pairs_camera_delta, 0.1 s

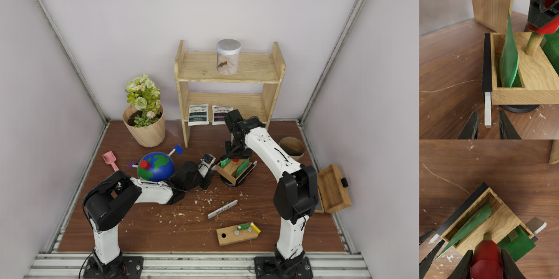R 112 73 888, -1 43 90, 100 -2 2, 30. L 9 140 933, 63 -21 75, 71 55 -44, 25. Camera 883, 0 -64 -77

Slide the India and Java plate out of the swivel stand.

R: position x=+0 y=+0 z=+0 rotation rx=+0.0 ry=-0.1 rz=+0.1 grip=-16 | L: position x=+5 y=-5 z=+2 rotation rx=+0.5 ry=+0.9 rz=-1.4 grip=+1
